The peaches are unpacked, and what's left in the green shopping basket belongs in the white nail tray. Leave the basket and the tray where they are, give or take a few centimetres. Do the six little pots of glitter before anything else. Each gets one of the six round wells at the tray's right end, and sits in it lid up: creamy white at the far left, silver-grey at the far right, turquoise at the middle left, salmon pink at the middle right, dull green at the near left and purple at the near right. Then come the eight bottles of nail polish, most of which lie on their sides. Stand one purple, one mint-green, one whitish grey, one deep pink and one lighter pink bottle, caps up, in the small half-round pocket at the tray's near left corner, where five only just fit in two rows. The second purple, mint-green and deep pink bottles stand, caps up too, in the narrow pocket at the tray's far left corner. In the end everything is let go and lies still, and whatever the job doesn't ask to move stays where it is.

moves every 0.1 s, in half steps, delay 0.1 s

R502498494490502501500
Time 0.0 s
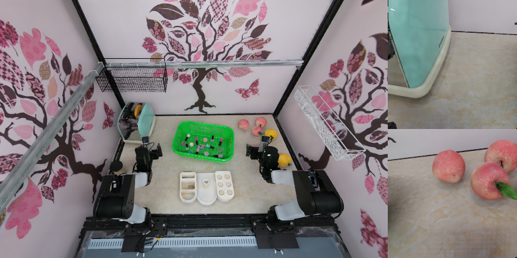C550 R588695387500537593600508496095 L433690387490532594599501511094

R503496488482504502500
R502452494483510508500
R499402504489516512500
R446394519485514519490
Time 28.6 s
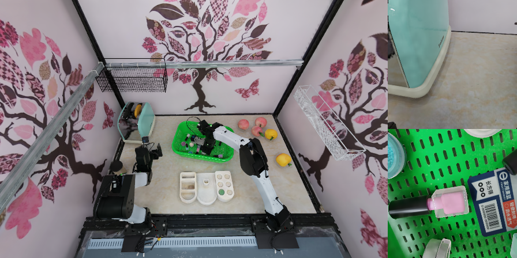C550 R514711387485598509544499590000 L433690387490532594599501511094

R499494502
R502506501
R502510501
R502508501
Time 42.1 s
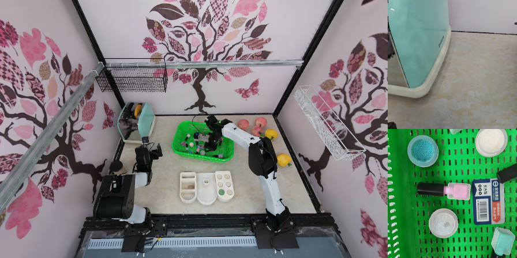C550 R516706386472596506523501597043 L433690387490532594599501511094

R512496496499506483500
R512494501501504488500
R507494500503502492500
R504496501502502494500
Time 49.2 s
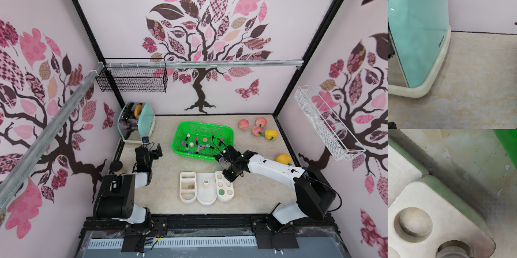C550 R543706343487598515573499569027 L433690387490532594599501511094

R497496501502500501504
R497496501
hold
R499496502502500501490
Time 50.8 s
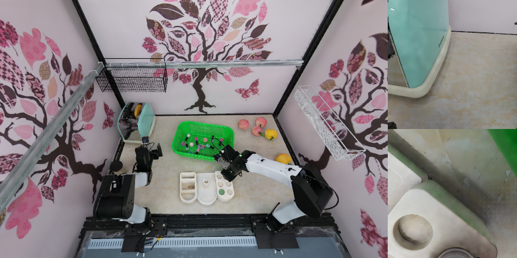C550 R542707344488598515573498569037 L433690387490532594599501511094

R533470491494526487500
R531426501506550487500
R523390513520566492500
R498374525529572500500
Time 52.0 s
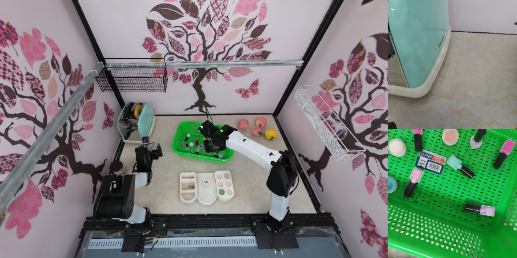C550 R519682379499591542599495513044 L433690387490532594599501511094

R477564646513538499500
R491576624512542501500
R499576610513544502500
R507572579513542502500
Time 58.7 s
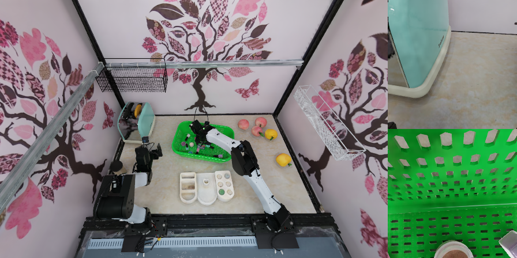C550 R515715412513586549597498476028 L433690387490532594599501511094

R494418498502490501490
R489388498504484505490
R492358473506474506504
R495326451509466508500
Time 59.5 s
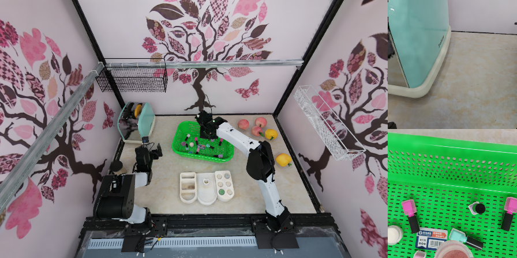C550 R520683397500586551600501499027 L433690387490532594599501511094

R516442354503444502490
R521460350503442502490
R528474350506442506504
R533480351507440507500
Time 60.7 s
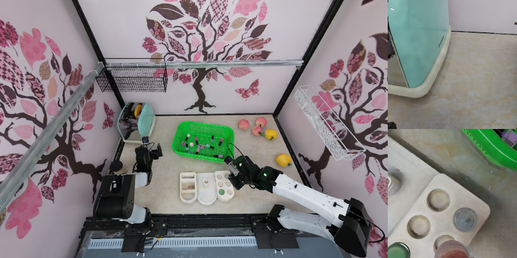C550 R545696334470587539576498565028 L433690387490532594599501511094

R484542492508488510490
R484536494506490509490
R483518496506492509504
R482504498504494508500
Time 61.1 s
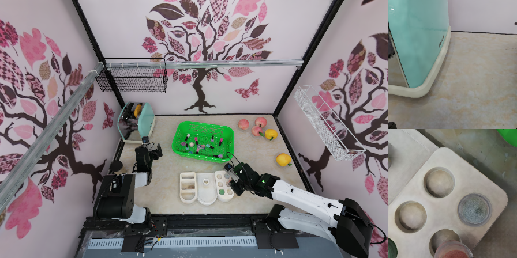C550 R546705332469587538575497567028 L433690387490532594599501511094

R481494499505494511490
R483494496504494508490
R486496496503494507504
R487498494501494506500
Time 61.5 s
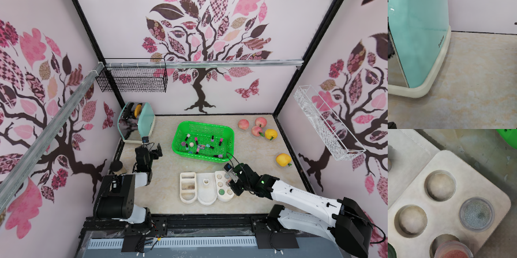C550 R545704333467586539574498567028 L433690387490532594599501511094

R489498495501496506490
R492496497
R497496498501498503504
R498496499
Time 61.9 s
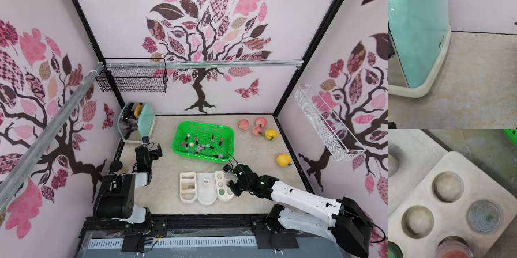C550 R543704332465585538573499569027 L433690387490532594599501511094

R500496500502500501490
hold
R500500500500500500504
hold
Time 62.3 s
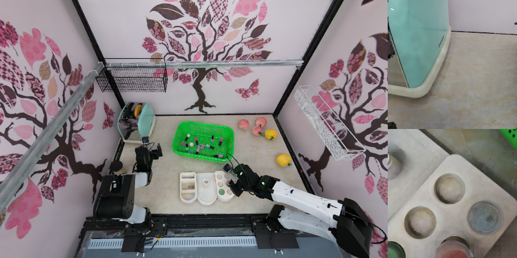C550 R543704332464585539573499569027 L433690387490532594599501511094

R500502500500500500490
R499502504
R498502506501502498504
R501508506499502497500
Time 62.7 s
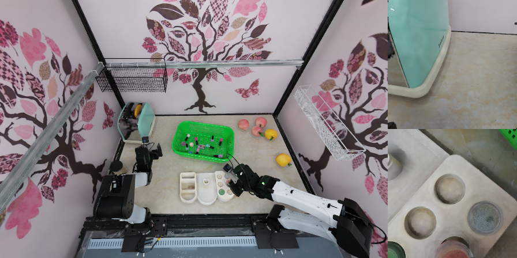C550 R543704332464585539573499569027 L433690387490532594599501511094

R502516504497502493490
R503520502496502492490
R506524499494502491504
R504516501496502495514
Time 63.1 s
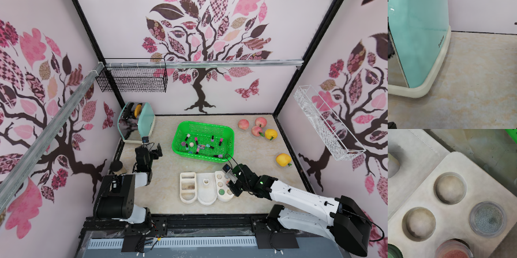C550 R543706332466586537573499569027 L433690387490532594599501511094

R504508501498502496509
R508508496496500495505
R512508493494500494500
R509488489494496494500
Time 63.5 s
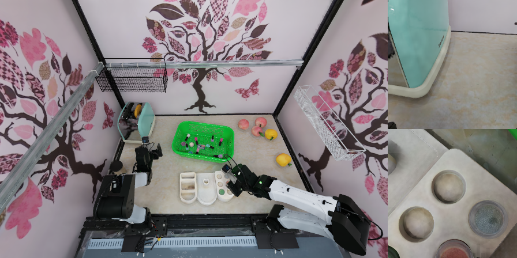C550 R543706333466586537573498569037 L433690387490532594599501511094

R507468486493490493500
R486426507496482495500
R463392533498476499500
R441388574498472499500
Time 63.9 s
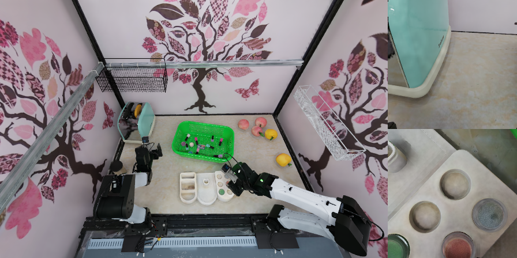C550 R540697333464587535567498574037 L433690387490532594599501511094

R435410601494472494500
R433444619491470489500
R431460625489470491500
R431474627492470494500
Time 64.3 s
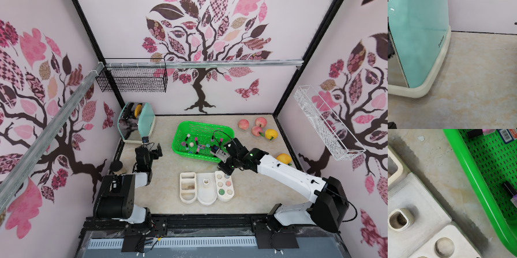C550 R527684355462587530557497582037 L433690387490532594599501511094

R430484629492470497500
R431504625494470498500
R429518621493468500500
R430540612493468500506
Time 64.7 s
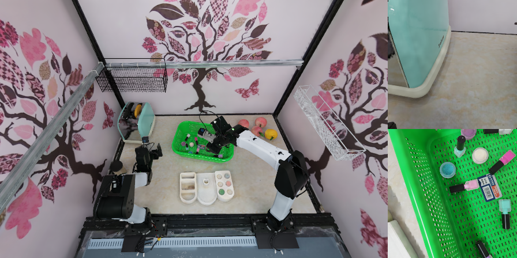C550 R513682379458587525546497589037 L433690387490532594599501511094

R429552609492468502506
R436568592493468503500
R443580578495468504500
R467584550495474504500
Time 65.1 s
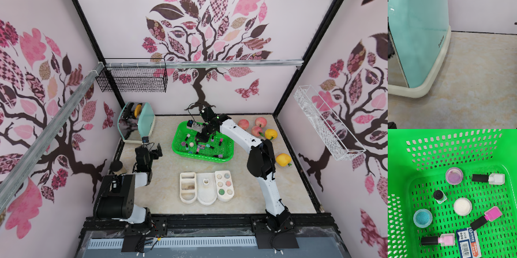C550 R499690398452585520532496595042 L433690387490532594599501511094

R481582535496478502500
R502572516493484500500
R507558512494490501500
R508538506494494501500
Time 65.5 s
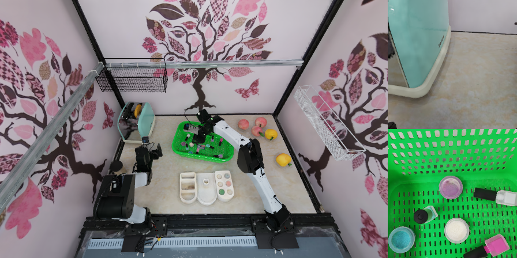C550 R497701401451586514522497597042 L433690387490532594599501511094

R508526506495498504500
R508524503493498503500
R511524502493500500500
R511518502493500500500
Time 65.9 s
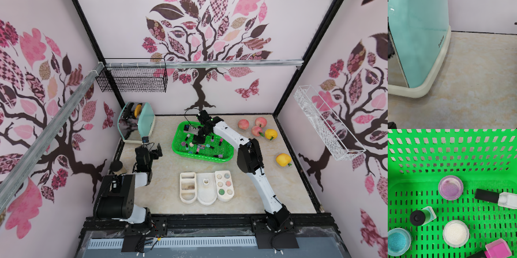C550 R496702401450585514521496598042 L433690387490532594599501511094

R511518502493502500500
R511518502493502500500
R507516500494500498500
R504512498
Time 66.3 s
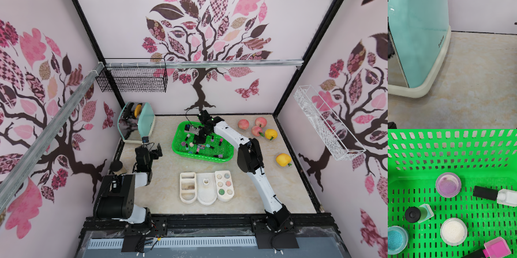C550 R498704402450585513522498598042 L433690387490532594599501511094

R499502497
R498494496
R497492498
R498496499
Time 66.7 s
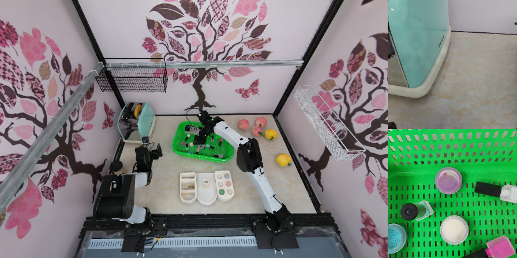C550 R498705402450586512521499598042 L433690387490532594599501511094

R498496499
R498496499
R498496499
hold
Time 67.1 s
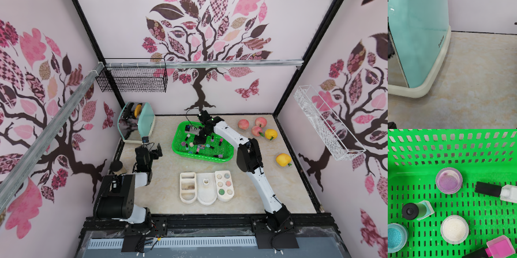C550 R498705402450586511521499598042 L433690387490532594599501511094

hold
R486508507502502501500
R469518513503502502500
R468534512
R472554503498502499500
R480548494
R486538496
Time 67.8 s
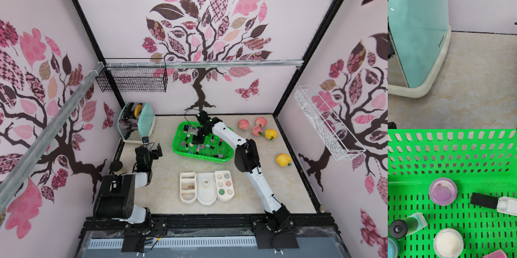C550 R495709404449585512521498598042 L433690387490532594599501511094

R493524500
R494520501
R496520502
R494522501
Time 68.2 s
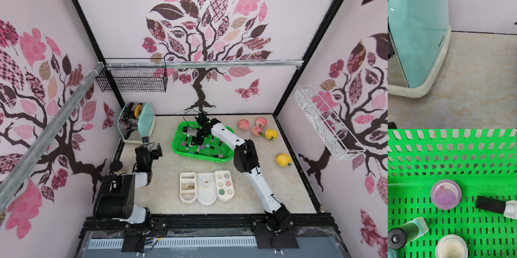C550 R494709404449585512520498598042 L433690387490532594599501511094

R496528499
R497532501
R496536499
R497540498
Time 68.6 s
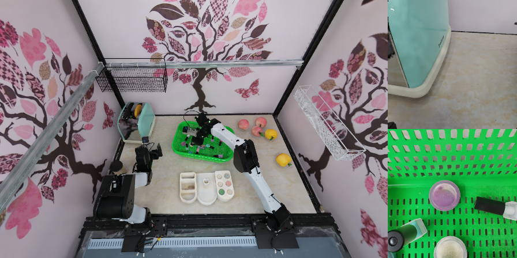C550 R494710404448585513520498598042 L433690387490532594599501511094

R498538496
R497530498
R497524498
R497524498
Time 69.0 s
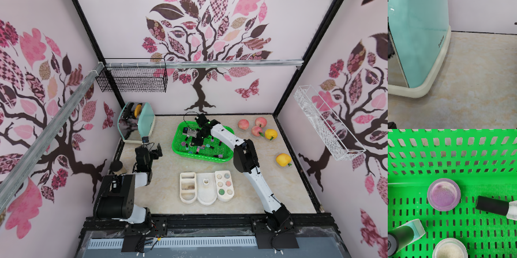C550 R494712404448585513520498598042 L433690387490532594599501511094

R498526496
R498524496
R499524497
R499516497
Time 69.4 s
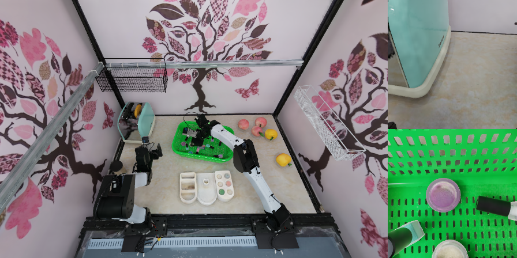C550 R493714404449585512521499598042 L433690387490532594599501511094

R500510500
hold
hold
hold
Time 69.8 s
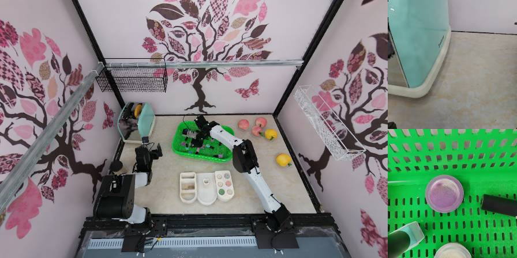C550 R493715404450586512522499597042 L433690387490532594599501511094

R500496500
R500496500
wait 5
R500498500500500500478
R500498500500500500478
R501498498500500500488
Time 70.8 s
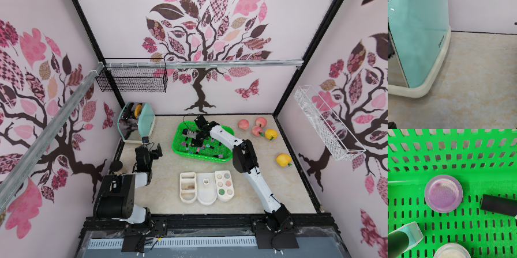C550 R493715404450586512522499597027 L433690387490532594599501511094

R502500497498500499494
R502478497499500502494
R503456495501498503494
R505414496506498506504
R508370496509496508500
R531322494514496512500
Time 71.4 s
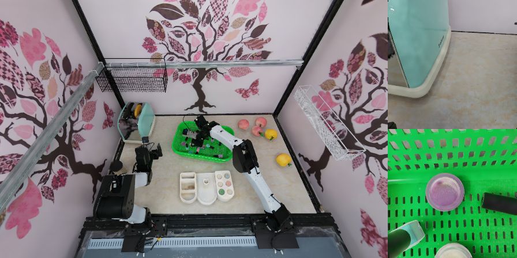C550 R494714402451586511522500598027 L433690387490532594599501511094

R552282498522496517500
R589286482520498516500
R623314474514500512500
R642366453504504505500
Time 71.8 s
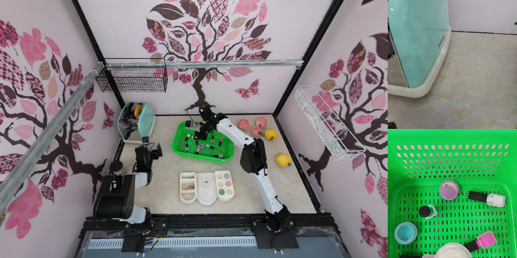C550 R504686400446582518523493597027 L433690387490532594599501511094

R640404435499506502500
R618438399494508498500
R597444380496508499500
R566452366499508502500
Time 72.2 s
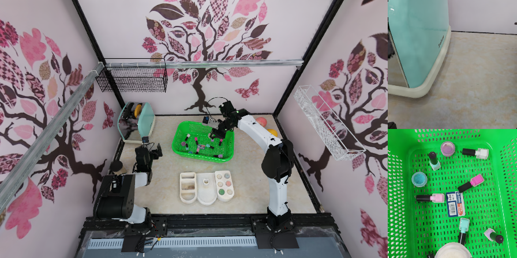C550 R526677387450585518529497596027 L433690387490532594599501511094

R545460364502510504500
R521484367507510504500
R501504369508508506500
R491536381508506506500
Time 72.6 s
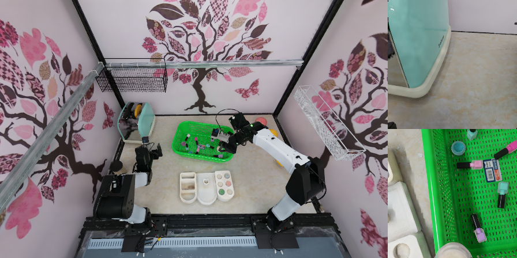C550 R532677362451585517531499595027 L433690387490532594599501511094

R489558398509504508500
R492574437507504507500
R493582467507504507500
R492568497512506508500
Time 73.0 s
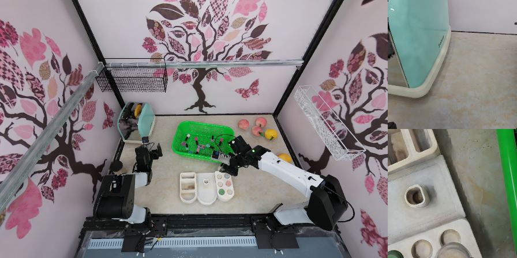C550 R532693343452587514530502595027 L433690387490532594599501511094

R492554509512504508500
R490536515512504508500
R493530514510502507500
R493520510507502504500
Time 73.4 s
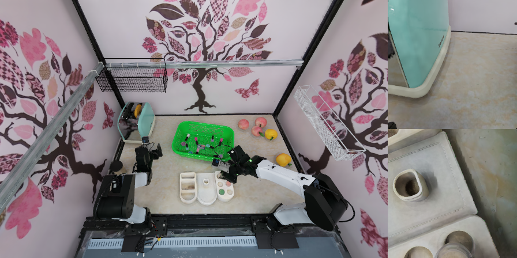C550 R533703342452586516531500595027 L433690387490532594599501511094

R493508510
R492494512505502503500
R493494510
R496494507
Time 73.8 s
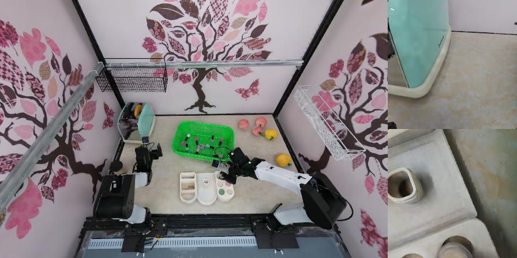C550 R533705343451586517532500595027 L433690387490532594599501511094

R497494505
R497494505
R497494505
R498496503
R498496503
R498496503
R498496503
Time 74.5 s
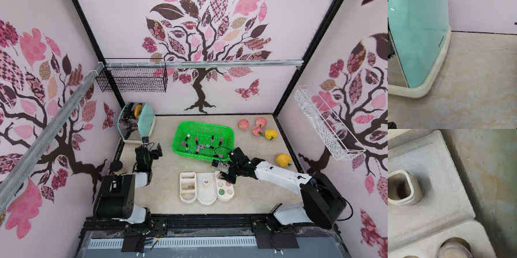C550 R532704343451585518532499595027 L433690387490532594599501511094

R499496502
R499496502
R499496502
R499496502
R499496502
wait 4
R501502503
R498504506
R499510504499500497500
R501516503498500496500
R503522499496500495500
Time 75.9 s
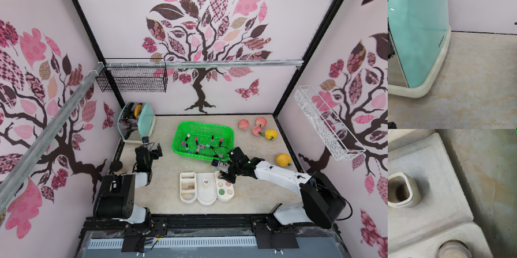C550 R532705344451586518533499595027 L433690387490532594599501511094

R503524499493500496500
R503518499497500498514
R502510501498500499510
R507510493497500498506
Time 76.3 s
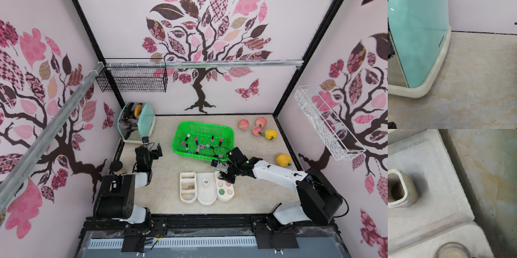C550 R532706344452586517533500595038 L433690387490532594599501511094

R512508486493500496500
R514488483493498493500
R517468478489496491500
R509418489494492491500
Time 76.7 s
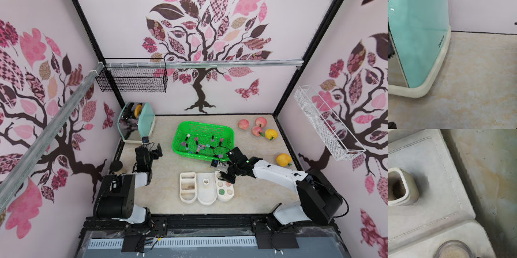C550 R533705343454588514533502595037 L433690387490532594599501511094

R500378500502486494500
R478372533504480493500
R460390555502476489500
R445446579497474483500
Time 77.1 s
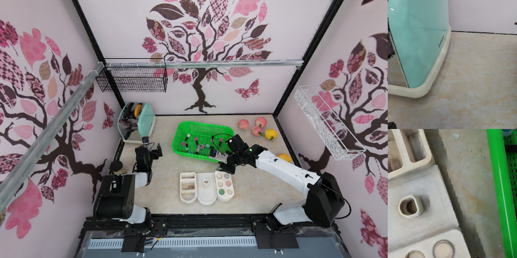C550 R526680352450585519527494596037 L433690387490532594599501511094

R435496589490474479500
R434534588488474478500
R428544589492474480500
R429554580492474483505
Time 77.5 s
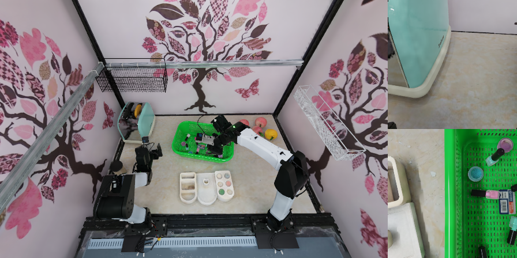C550 R511679372454588513516493599037 L433690387490532594599501511094

R428562572494474484505
R437584554492478483500
R445604543489480483500
R468610519488486482500
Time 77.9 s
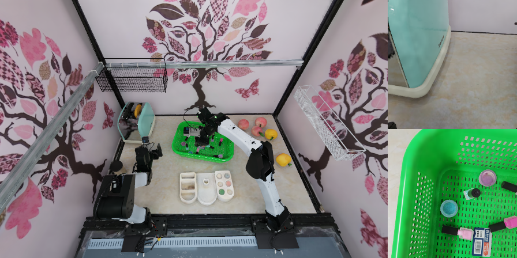C550 R497687387456589510506491599041 L433690387490532594599501511094

R487608506487488484500
R509594487484492484500
R514574483487494487500
R513552484491496492500
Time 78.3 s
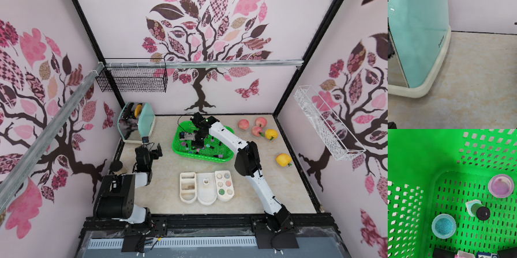C550 R495700388461592505502496600041 L433690387490532594599501511094

R512542486493496493500
R509532489494496494500
R506518492498496496500
R506518492496496495500
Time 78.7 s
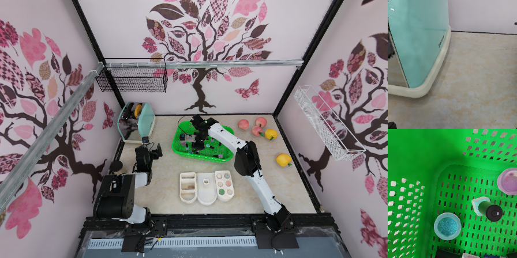C550 R495703387462593503502498600041 L433690387490532594599501511094

R507518490496496495500
R507518490495496497500
R507518490495498497500
R506514492
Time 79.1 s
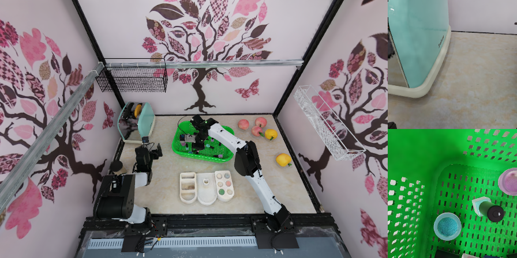C550 R496704387463593502501498600041 L433690387490532594599501511094

R502506497
hold
hold
R498506496498490499500
R494510491498478499500
